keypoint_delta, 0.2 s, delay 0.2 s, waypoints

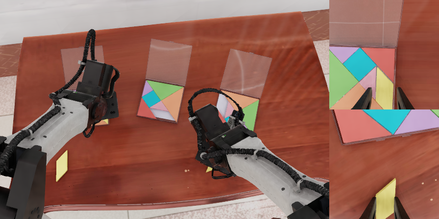R 136 843 209, 9 98 17, 91 0 -42, 25. L -170 830 347, -6 91 40, 99 0 14, 36. Camera 858, 0 93 38, 100 0 0

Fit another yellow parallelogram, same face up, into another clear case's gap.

R499475500493491519475498531 L492471494508499501491499498
